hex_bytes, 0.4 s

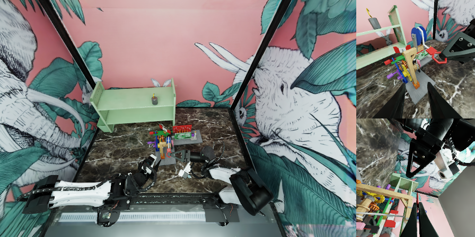R -13 682 300, -100 -5 7, 2 -93 -35, 3. L -105 707 282, 45 23 86, 86 15 -49, 41. Camera 891, 2 77 63, 100 -2 0

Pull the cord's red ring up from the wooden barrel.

8197C68077F07F27EBFFF800800800800800800930
